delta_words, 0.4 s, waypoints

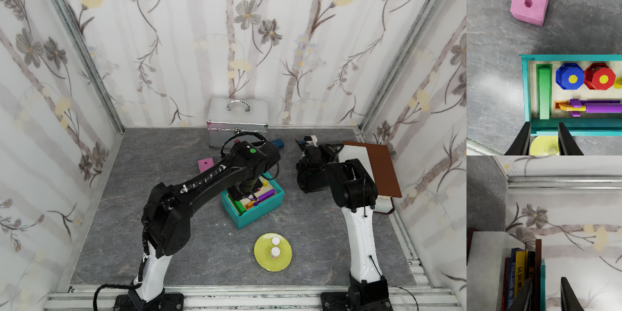R 418 774 657, 87 -1 50, -1 -100 0, 31. L 21 728 427, -12 97 20, 86 0 51, 29. Camera 881, 0 78 63, 100 0 0

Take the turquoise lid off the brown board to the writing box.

R down 2 near 1 tipaway 0 close 3 L right 0 tipaway 0 close 1
